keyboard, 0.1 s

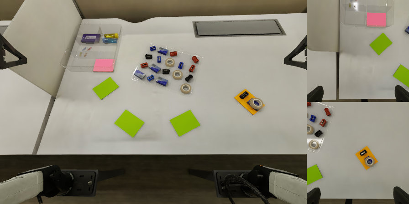R 349 240 213, 1 89 45, 100 -2 2, 94. L -360 232 219, 0 88 48, 100 0 0, 94. Camera 541, -2 91 42, 100 3 0

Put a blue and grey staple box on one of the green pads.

R> a9 f2 w5 q1
